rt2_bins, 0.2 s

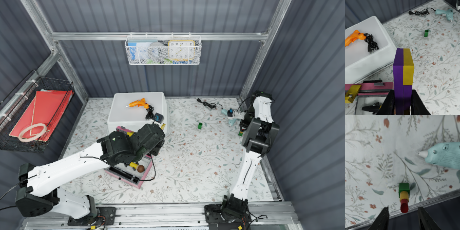R 423 -480 76, 1 5 -100, 89 -46 -1, 38. L 237 8 285, 71 -25 -66, -45 -88 -15, 19. Camera -133 -60 867, 64 0 -77, -2 -100 -1

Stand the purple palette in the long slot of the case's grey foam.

0 128 127 128 128 129 128 148 124 140 135 150 130 108 239
